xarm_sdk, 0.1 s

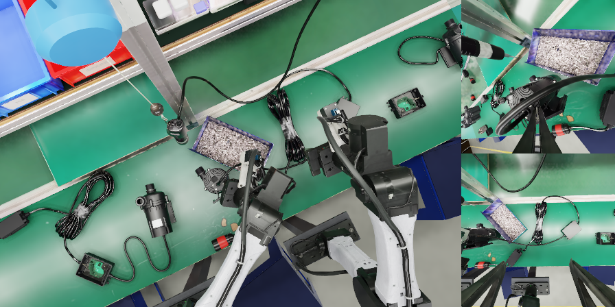R 278 -281 313, 45 0 -89, -3 -100 -1, 92. L 294 -39 197, 51 21 -84, -48 -73 -48, 2. Camera 286 -40 1087, 9 -4 -100, -43 -90 0
right.set_servo_cartesian([277.6, -280.5, 312.6, -179.3, -26.7, -2.1])
right.set_gripper_position(850)
left.set_servo_cartesian([293.7, -38.5, 196.8, -150.2, -15.6, -42.2])
left.set_gripper_position(22)

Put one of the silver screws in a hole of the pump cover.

right.set_servo_cartesian([277.6, -280.5, 312.7, -179.3, -26.7, -2.1])
left.set_servo_cartesian([293.9, -38.8, 196.9, -150.2, -15.6, -42.3])
left.set_gripper_position(0)
